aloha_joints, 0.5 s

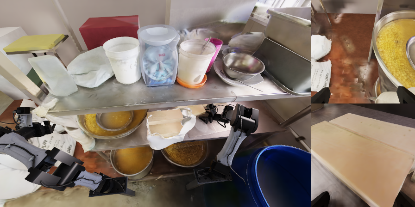R joints -32 126 68 -11 -66 -65, 428 -396 19, 62 69 -37, 73 -68 -5, 92. L joints 64 90 96 -61 50 47, 274 583 307, 84 -1 -54, 0 -100 2, 92. Camera -101 26 827, 65 -4 -76, -9 -100 -2
[1.117, 1.575, 1.671, -1.060, 0.870, 0.816, 1.00, -0.567, 2.199, 1.187, -0.192, -1.153, -1.136, 1.00]

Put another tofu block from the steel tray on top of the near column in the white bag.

[1.117, 1.575, 1.671, -1.060, 0.870, 0.816, 1.00, -0.549, 2.006, 0.902, -0.051, -1.129, -1.117, 1.00]
